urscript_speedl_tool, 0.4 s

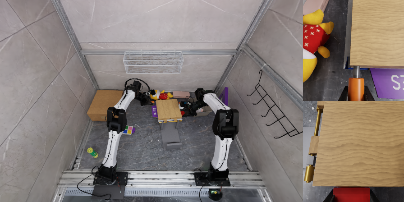R 235 773 528, -65 76 -4, -9 -2 100, 40. L -5 771 634, 72 69 9, 10 3 -99, 18. Camera 892, 0 76 65, 100 0 0

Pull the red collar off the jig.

speedl(in_tool([0.004, 0.003, 0.003, 0.00, 0.00, -0.02]), a=5) # right
rq_move(254) # right
speedl(in_tool([-0.007, 0.001, -0.004, 0.01, 0.00, -0.02]), a=5) # left
rq_move(255) # left
